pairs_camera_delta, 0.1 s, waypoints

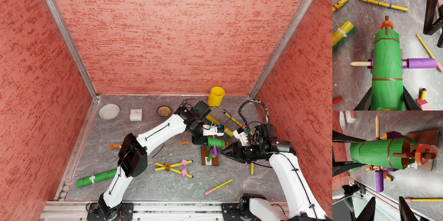R 270 197 747, -64 24 73, 74 47 49, 31. L 193 148 803, 54 57 62, -8 77 -63, 38. Camera 883, 1 -63 -77

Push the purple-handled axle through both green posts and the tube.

R: position x=-11 y=-9 z=-2 rotation rx=+1.6 ry=-1.3 rz=+2.8 grip=-1 | L: position x=+0 y=+0 z=-1 rotation rx=+0.2 ry=+0.1 rz=-0.1 grip=-38
